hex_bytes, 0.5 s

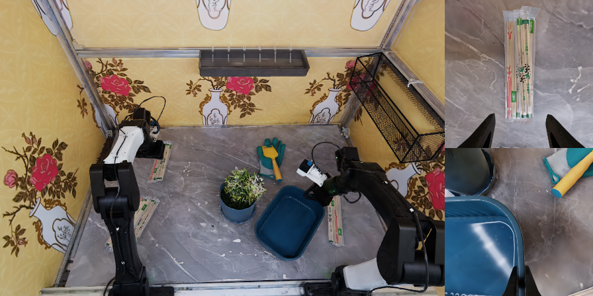R 301 764 433, -48 85 22, 62 15 77, 6. L -273 782 621, 2 96 29, 100 1 -9, 59. Camera 882, 0 76 65, 100 0 0

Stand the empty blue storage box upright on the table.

8168137D18068047FAFFF8008008008008008005F2
